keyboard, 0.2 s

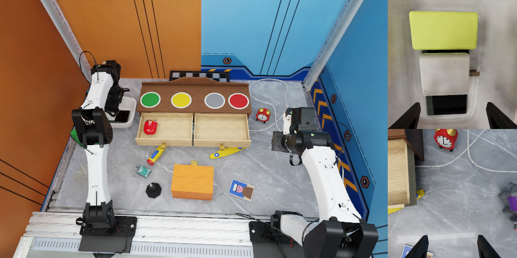R 307 730 403, 4 88 48, 99 1 -12, 57. L -384 839 657, -23 97 6, 8 -4 100, 79. Camera 905, -1 84 54, 100 2 0

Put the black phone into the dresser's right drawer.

L> x1
